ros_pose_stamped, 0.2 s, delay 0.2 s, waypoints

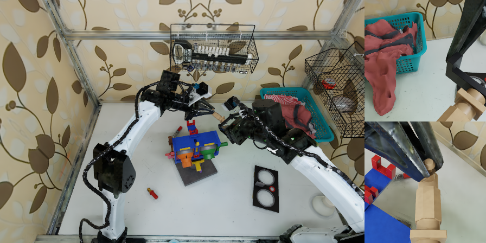R 346 -93 314, 69 49 -53, 65 -73 18, 64. L 400 -37 321, -2 -95 -32, -99 6 -12, 9. Camera -120 54 893, 63 2 -78, 1 -100 -2
right_pose: {position: {x: 0.3458, y: -0.0935, z: 0.3139}, orientation: {x: -0.801, y: -0.352, z: -0.475, w: 0.096}}
right_gripper: {position: 0.0637}
left_pose: {position: {x: 0.3997, y: -0.0373, z: 0.3207}, orientation: {x: 0.530, y: -0.618, z: 0.433, w: 0.388}}
left_gripper: {position: 0.0091}

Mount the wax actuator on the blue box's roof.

right_pose: {position: {x: 0.3449, y: -0.0941, z: 0.3141}, orientation: {x: -0.803, y: -0.350, z: -0.472, w: 0.098}}
right_gripper: {position: 0.0233}
left_pose: {position: {x: 0.4000, y: -0.0374, z: 0.3212}, orientation: {x: 0.531, y: -0.617, z: 0.436, w: 0.384}}
left_gripper: {position: 0.0173}
